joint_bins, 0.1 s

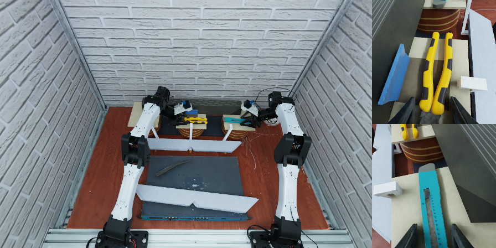R joints -8 151 149 -80 -50 -79, 537 -249 117, 20 74 -64, 96 -27 -2, 44. L joints -13 154 154 -66 43 64, 540 63 119, 13 -74 -66, -99 -10 -9, 48. Camera -118 64 890, 63 -1 -78, 0 -100 1

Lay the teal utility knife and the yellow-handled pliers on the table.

128 128 127 129 128 128 96 128 124 119 134 128 127 107
